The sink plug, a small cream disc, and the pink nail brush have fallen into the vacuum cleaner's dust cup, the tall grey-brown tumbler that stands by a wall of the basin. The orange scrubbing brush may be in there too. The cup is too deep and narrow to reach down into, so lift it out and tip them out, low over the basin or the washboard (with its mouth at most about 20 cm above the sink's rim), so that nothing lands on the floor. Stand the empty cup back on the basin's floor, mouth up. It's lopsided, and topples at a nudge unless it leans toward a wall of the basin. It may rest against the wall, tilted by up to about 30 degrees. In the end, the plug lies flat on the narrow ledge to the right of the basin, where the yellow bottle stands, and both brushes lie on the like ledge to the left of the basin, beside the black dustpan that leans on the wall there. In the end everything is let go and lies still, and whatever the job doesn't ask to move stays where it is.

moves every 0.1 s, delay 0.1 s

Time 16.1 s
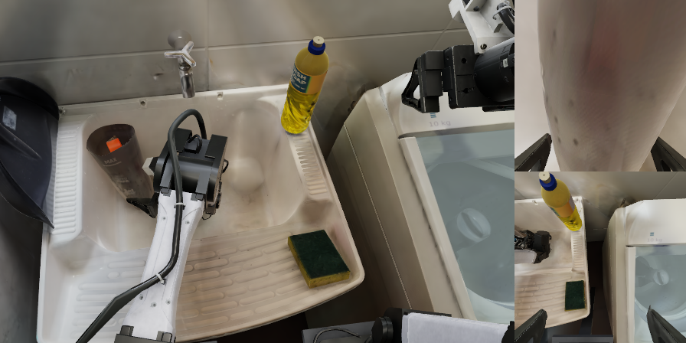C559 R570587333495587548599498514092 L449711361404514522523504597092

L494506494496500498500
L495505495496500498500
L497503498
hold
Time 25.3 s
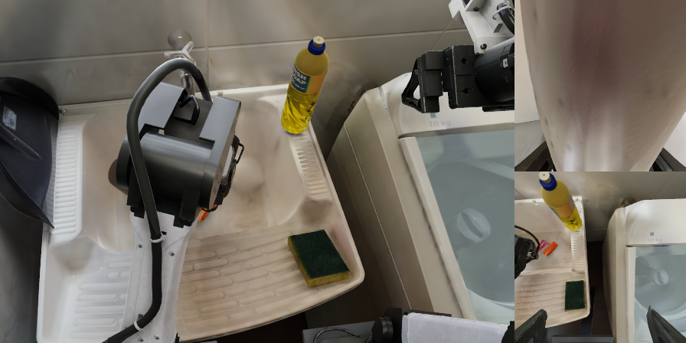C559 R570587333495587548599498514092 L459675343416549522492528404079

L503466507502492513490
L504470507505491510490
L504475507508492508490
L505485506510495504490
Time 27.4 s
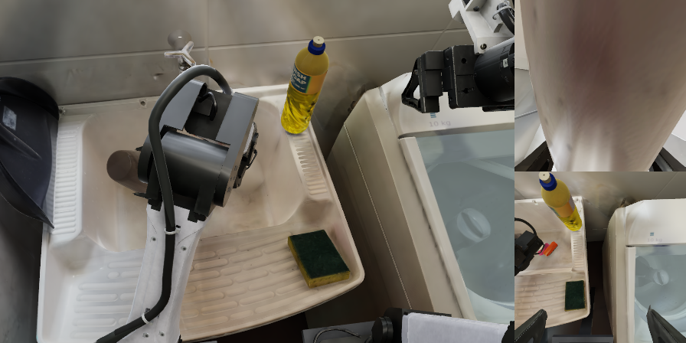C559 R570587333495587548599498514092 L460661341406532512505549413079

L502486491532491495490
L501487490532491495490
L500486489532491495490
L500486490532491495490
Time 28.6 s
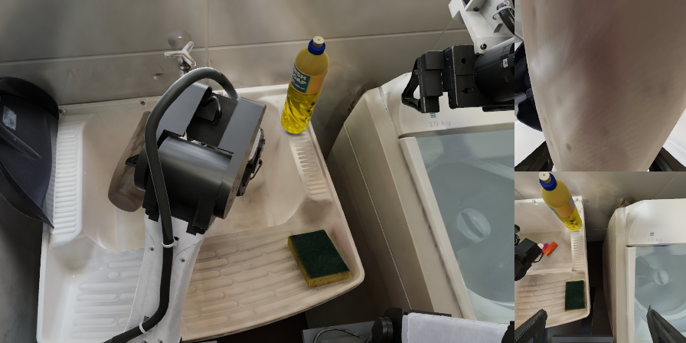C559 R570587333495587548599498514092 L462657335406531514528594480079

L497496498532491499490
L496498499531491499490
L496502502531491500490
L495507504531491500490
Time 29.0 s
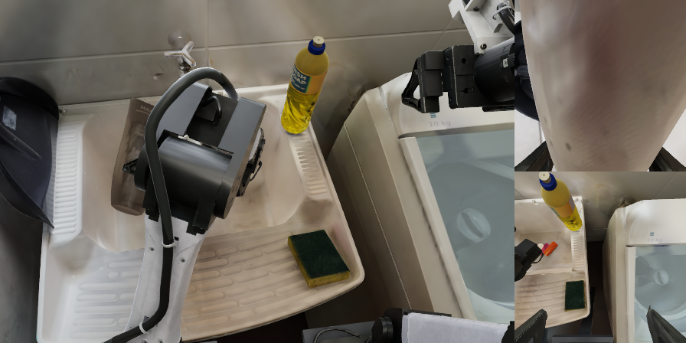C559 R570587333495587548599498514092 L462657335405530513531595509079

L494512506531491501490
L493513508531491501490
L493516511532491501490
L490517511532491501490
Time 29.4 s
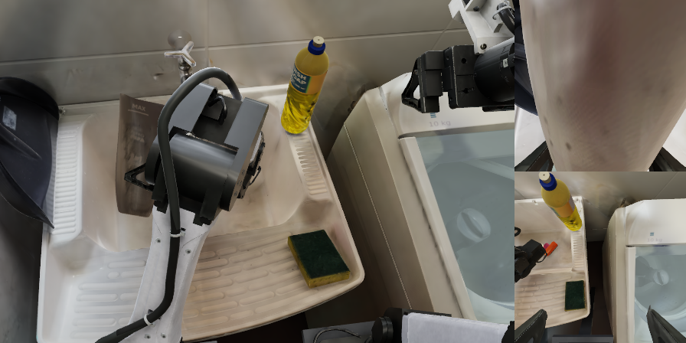C559 R570587333495587548599498514092 L462661336405527513530588537079

L488521512531492501490
L487523514531492501490
L487526515530493501490
L487528516531494501490
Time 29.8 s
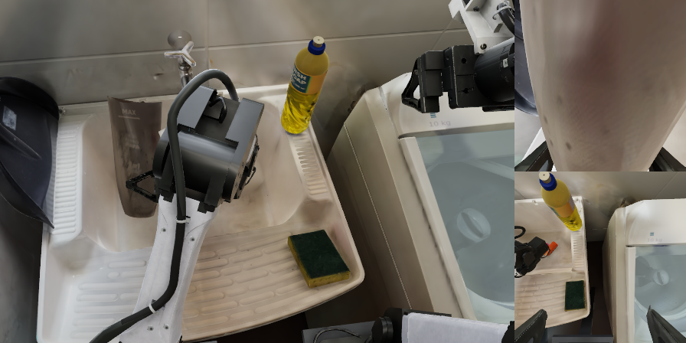C559 R570587333495587548599498514092 L460669340404525512527573563079

L486531517529495502490
L485532518528496502490
L487521511519497503490
L486519510516498503490
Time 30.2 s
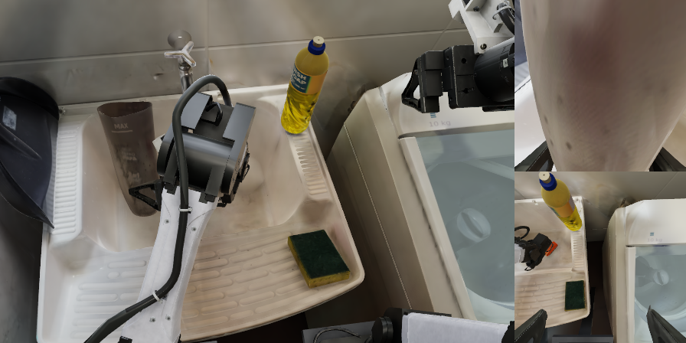C559 R570587333495587548599498514092 L458682346404524514524550583079

L486523515519498503490
L486519511514499504490
L484523508510499504490
L484525510511499504490
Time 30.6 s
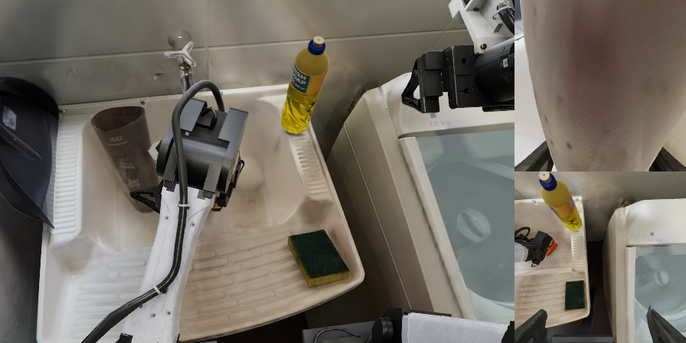C559 R570587333495587548599498514092 L456690352404523517524528593079

L483526506508499505490
L483526503505499505490
L485520503503499505490
L486516503501499505490
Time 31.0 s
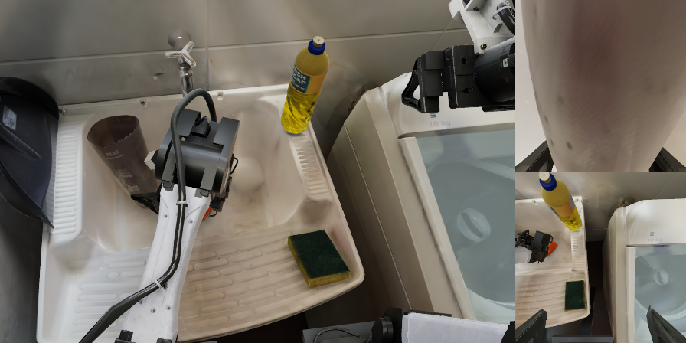C559 R570587333495587548599498514092 L453701357405522522524509597079

L486514503500499505490
L486513502498499505490
L486510499496498505490
L487509497495498505490
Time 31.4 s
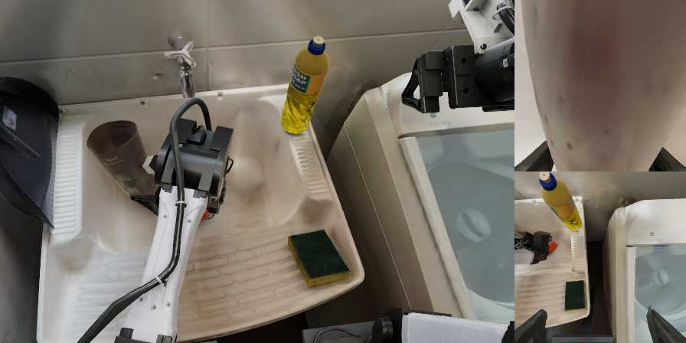C559 R570587333495587548599498514092 L451707360405520524525503597079

L488506498497498504490
L489505498497498504490
L489505498497498504490
L490504497497498504490
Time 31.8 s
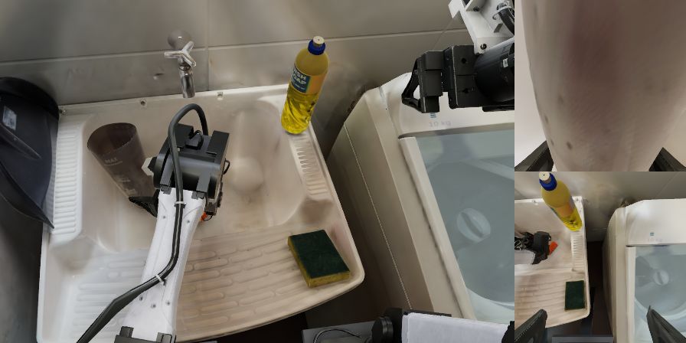C559 R570587333495587548599498514092 L450710360405519524525504597079

L491504496497498504490
L491505496497497503490
L491503496498497503490
L491500496499497503490
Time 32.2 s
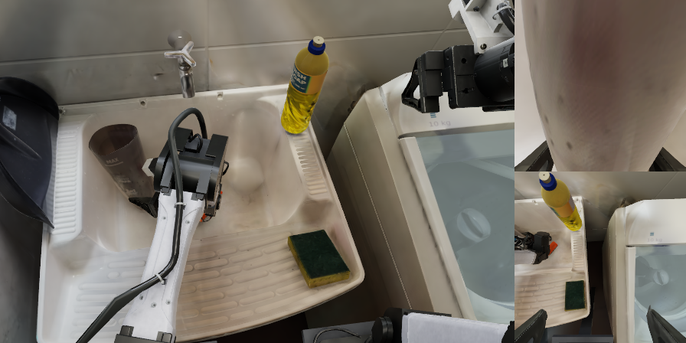C559 R570587333495587548599498514092 L449712361405519524526507596079

L492499495500497503490
L492499495500497503490
L492499495500497502490
L492499495500497502490
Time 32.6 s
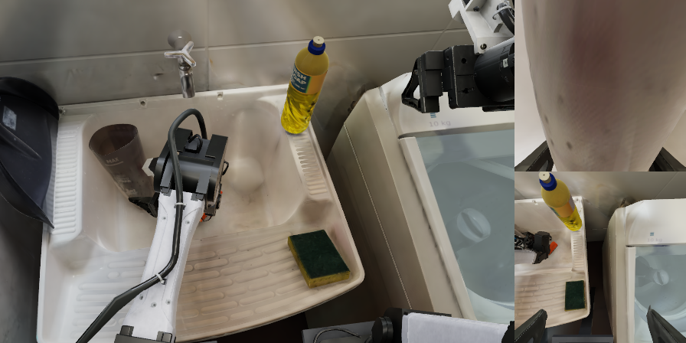C559 R570587333495587548599498514092 L449713361405519524525507596079

L493499495
L496499497
L498499498
L498499499
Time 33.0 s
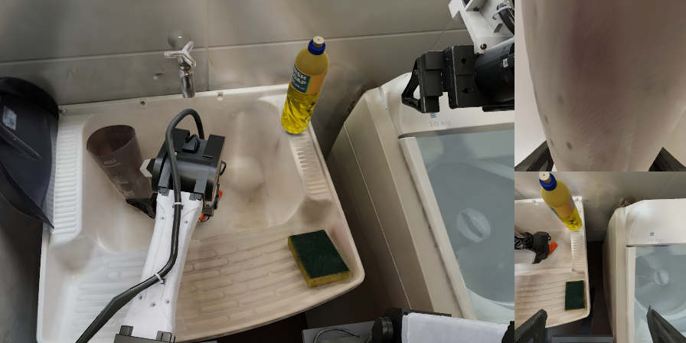C559 R570587333495587548599498514092 L448713360404517522523508597079

hold
hold
hold
L499500500500500500514
L499500500500500500514
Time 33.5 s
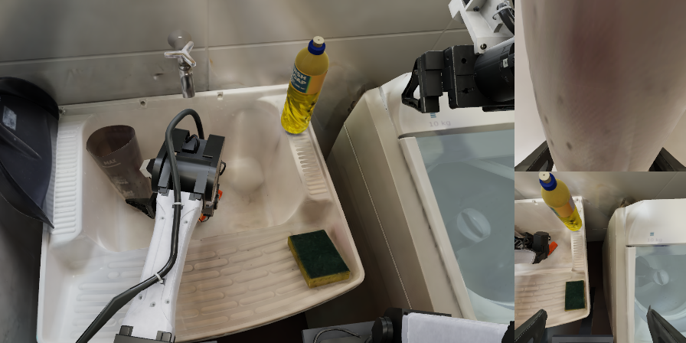C559 R570587333495587548599498514092 L447712360404517522523508597080

L500500500500500500510
L503505502498503497500
L504506503498503497500
L504507502497503497500
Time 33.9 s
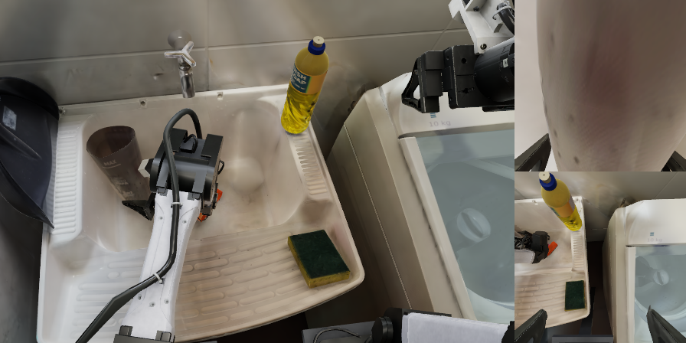C559 R570587333495587548599498514092 L446711359403513519520506598091

L504507501497503497500
L504507501497503497500
L505505500498502497500
L505503499
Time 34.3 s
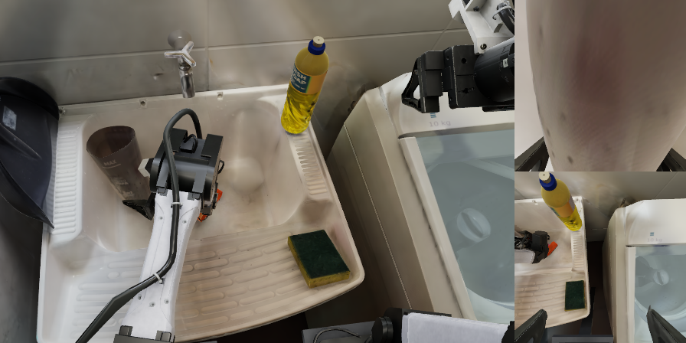C559 R570587333495587548599498514092 L446712360403515520522507597091

L507500500
L511497502504500499500
L514494505506501499500
L515492507508500499500
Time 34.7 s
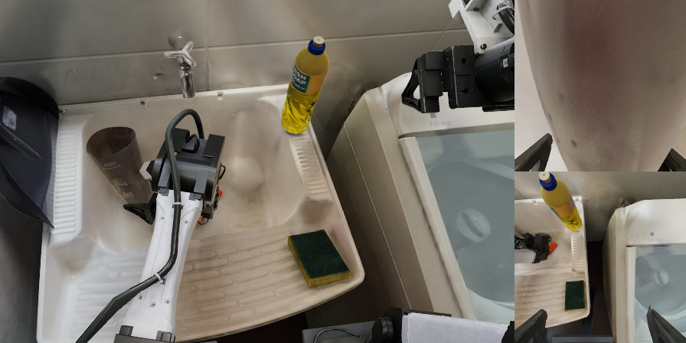C559 R570587333495587548599498514092 L448713357404518520522514596091

L516490507508500500500
L518487508511499499500
L521483508512499499500
L523481508514499499500
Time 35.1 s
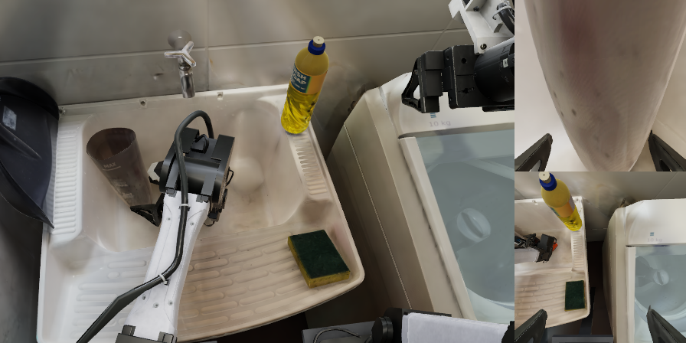C559 R570587333495587548599498514092 L452713356404519519523520595091

L523478510515500498500
L522477511514501497500
L518476511509503495500
L516473514505505493500
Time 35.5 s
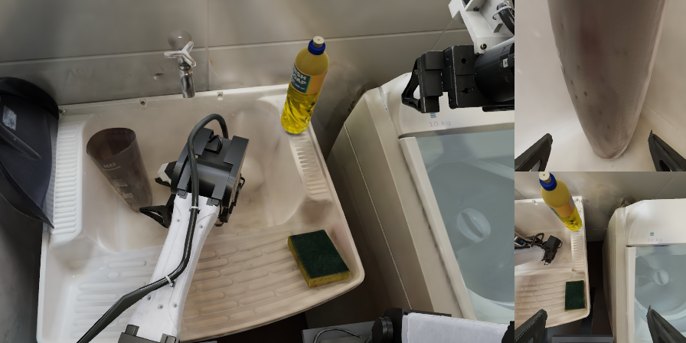C559 R570587333495587548599498514092 L458711354404519520524518595091

L514473512499506492500
L513476508491508493500
L513481506488509493500
L513483505487509493500
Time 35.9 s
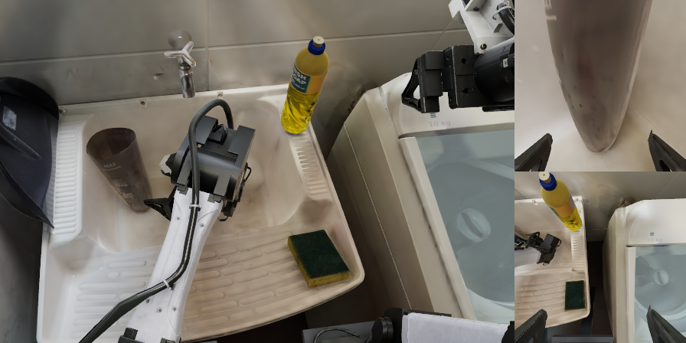C559 R570587333495587548599498514092 L461704357407527526530515594091

L514484506487510493500
L515483507488511492500
L516484508487512491500
L516486509487513491500
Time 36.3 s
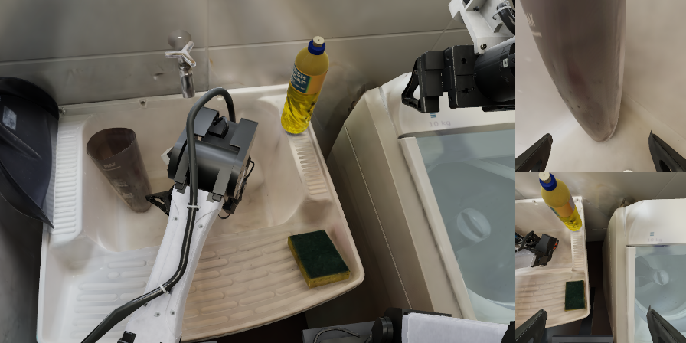C559 R570587333495587548599498514092 L464701357412538529540526588091

L518490510486514491500
L518492509485515491500
L519496510485517490500
L520498511486517490500
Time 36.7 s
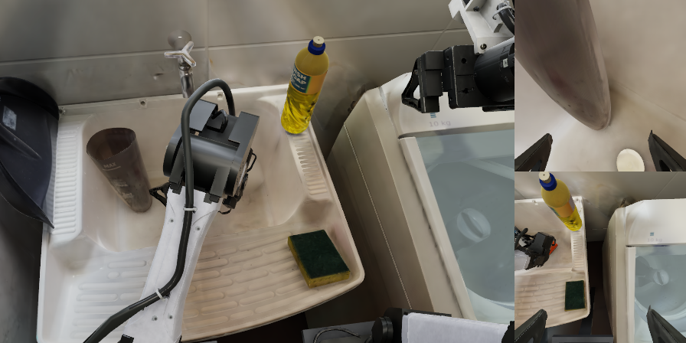C559 R570587333495587548599498514092 L468700358420550533553534577091

L520500510486518490500
L520502509486519491500
L520504508486520491500
L520504507485520492500
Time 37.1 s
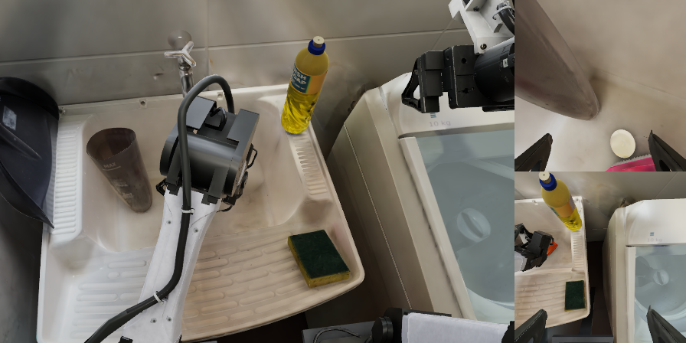C559 R570587333495587548599498514092 L473703360431563537569540560091

L521503505485521493500
L522501504486521493500
L521498501486521493500
L521496499486521494500
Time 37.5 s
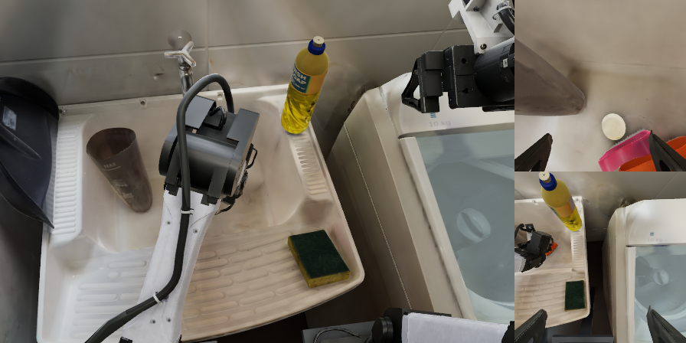C559 R570587333495587548599498514092 L478707359443574537582544538091

L521494497485521494500
L521493496485521494500
L521492496485521494500
L521491496485521494500
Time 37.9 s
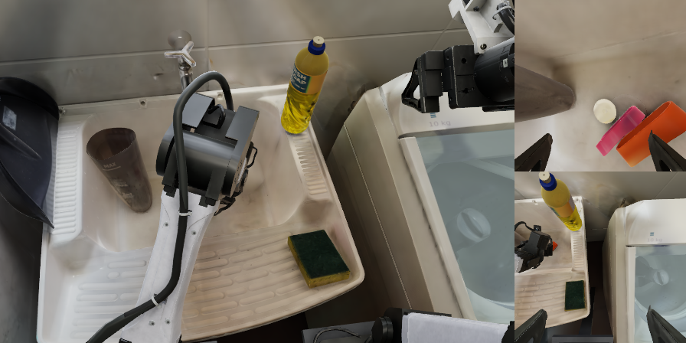C559 R570587333495587548599498514092 L483707357454583533589544512091

L521492498484520494500
L522492502485520494500
L524493511487519493500
L524495515487518492500
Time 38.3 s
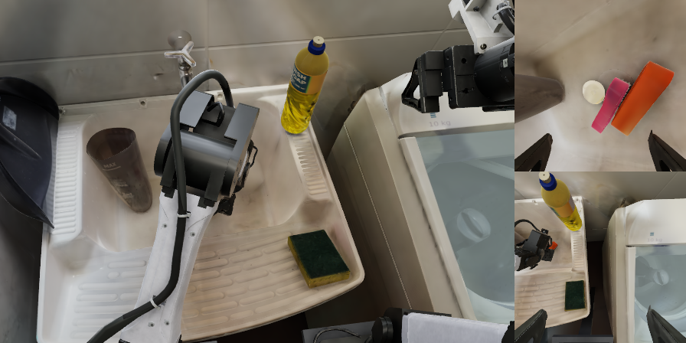C559 R570587333495587548599498514092 L487708352462590520590541485091

L523501516486518492500
L520510513484517492500
L516518507484516493500
L514519505486513493500
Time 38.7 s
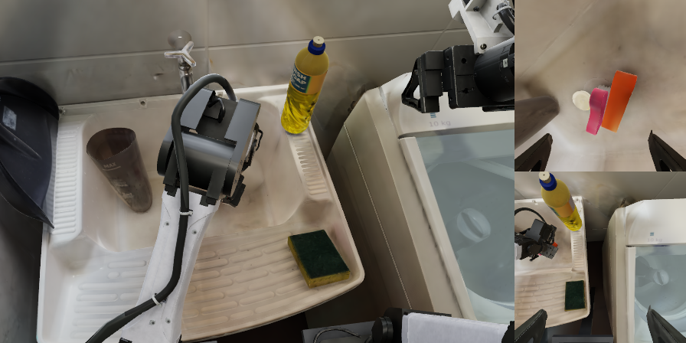C559 R570587333495587548599498514092 L493707356471595511588531464091

L511515506489510494500
L509512507492508495500
L506511507493506495500
L505511506493505496500
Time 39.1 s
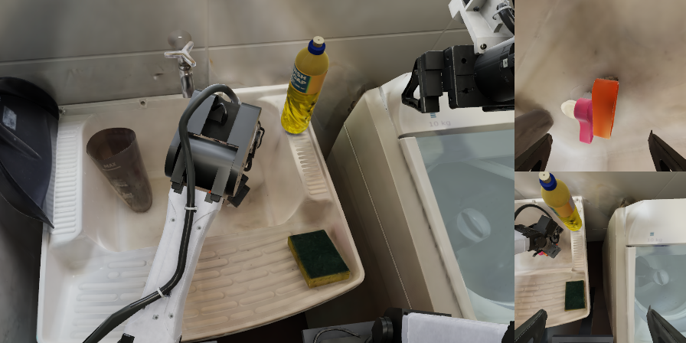C559 R570587333495587548599498514092 L496711358475597502584523450091

L504512505493505496500
L504511504494504496500
L502509503497502497500
L501506502499501497500
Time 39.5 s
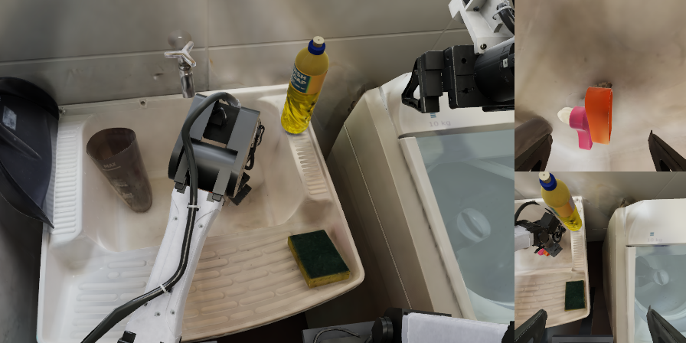C559 R570587333495587548599498514092 L497713359476597496581518444091

L500505501
L500505501
L499505500
L499504501
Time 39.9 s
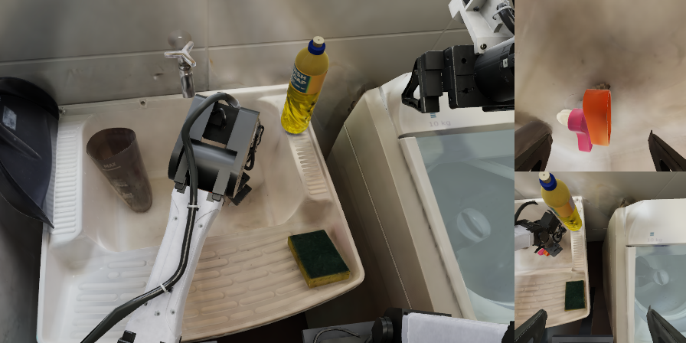C559 R570587333495587548599498514092 L498713359478597496581516443091

L500503500
hold
hold
hold
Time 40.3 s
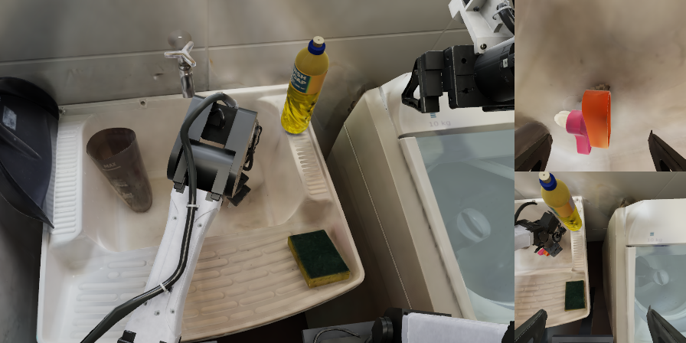C559 R570587333495587548599498514092 L497714359479598495581515444091

hold
hold
L501502503503499499460
L502503505506499497460
L502506503508499494476
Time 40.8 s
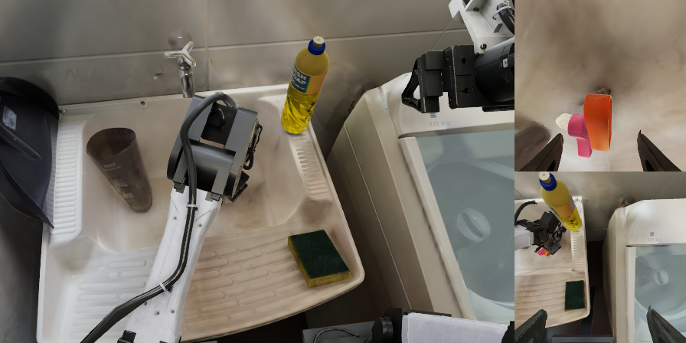C559 R570587333495587548599498514092 L498715361480598498582516444061

L500506498507499493493
L499503499505499494500
L500497503505499496500
L502495505504499497500
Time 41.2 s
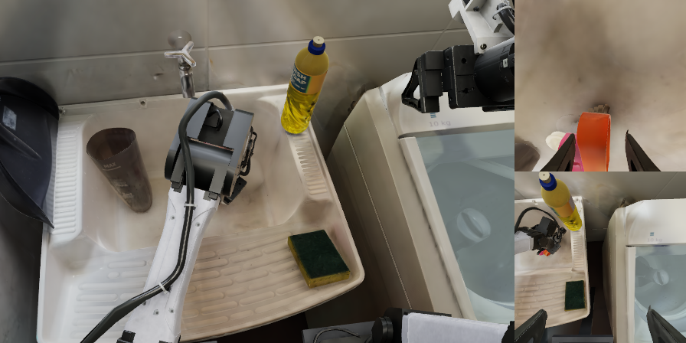C559 R570587333495587548599498514092 L498721361486599505583515447046

L501495502
L500497501
L500499500
L499502500
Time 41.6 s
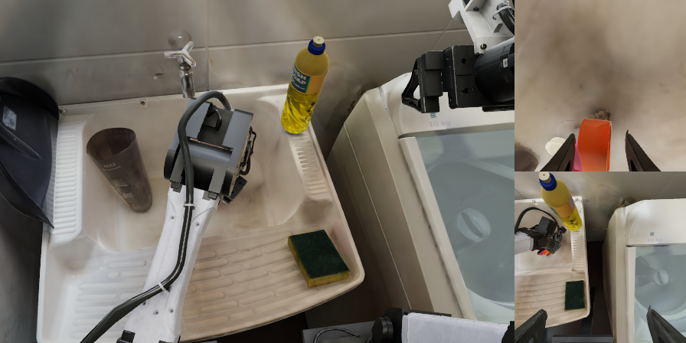C559 R570587333495587548599498514092 L499721362487599508584515447046

L498504499
L498504498
L498503498
L499501499
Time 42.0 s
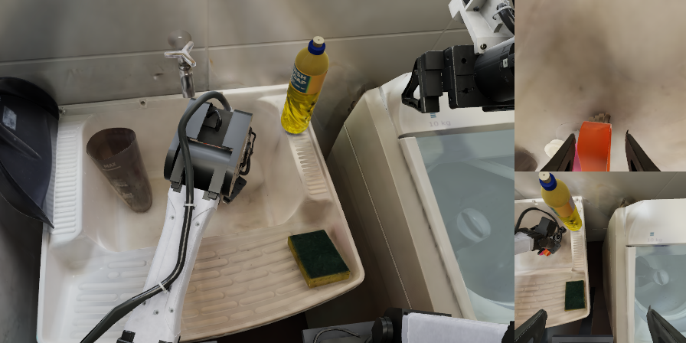C559 R570587333495587548599498514092 L498722362488599508584515447046

hold
hold
L499500500501500500461
L499500500501500500461
L498501497500500500479
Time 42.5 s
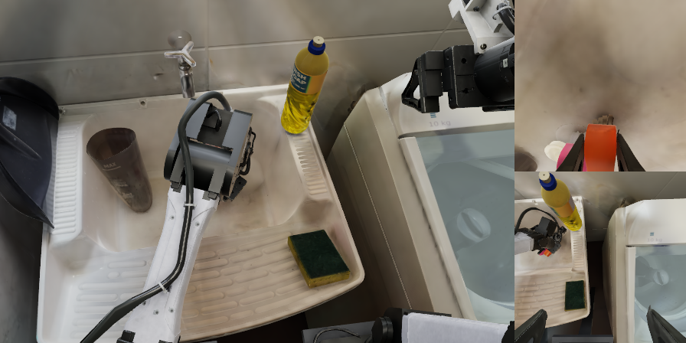C559 R570587333495587548599498514092 L499722363488599509584515447027

L498501496499500501481
L498501495499500501481
L498501496499500501481
L498501496
L498501496
L498500496
L498500496
L498501496
L498501496
L498500496
L498500496
L498492495
L499482495
L498473494499499500490
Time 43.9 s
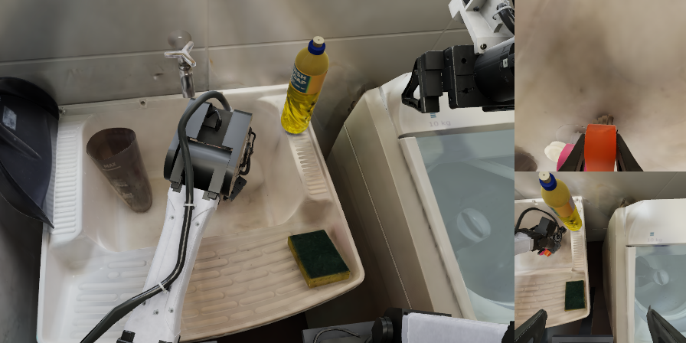C559 R570587333495587548599498514092 L498722362488599509584515447026

L499463499501498499490
L499457505504496499490
L499454509507495498490
L497457505507493498490
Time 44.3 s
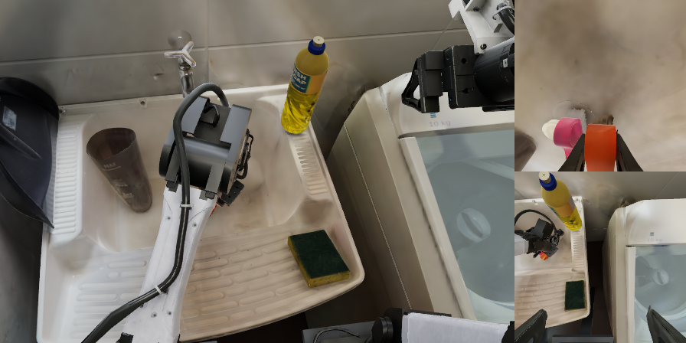C559 R570587333495587548599498514092 L496717356487599504584513448026

L494461499506492498490
L486464496506490497490
L479465494507488496490
L484470500507491496490
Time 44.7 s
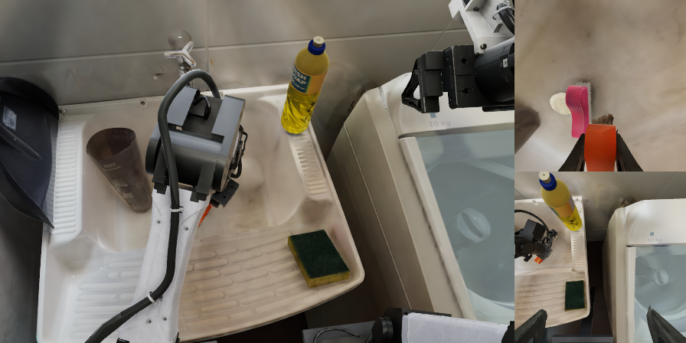C559 R570587333495587548599498514092 L492709351487599504588513454026

L482473500507491497490
L479475498507491496490
L473475493506490496490
L469470496507490496490
